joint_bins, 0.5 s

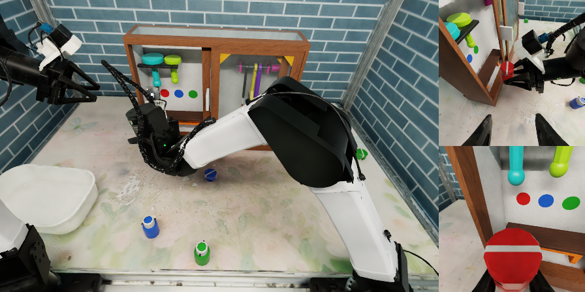R joints 61 130 85 26 45 14, 389 150 144, 94 24 -23, 25 -97 -2, 34. L joints 20 106 99 -92 59 101, 343 276 256, 21 -84 -50, -97 -24 0, 50. Camera -118 -12 522, 74 -2 -68, 1 -100 3

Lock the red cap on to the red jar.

128 128 128 126 128 129 0 128 128 128 128 128 128 136
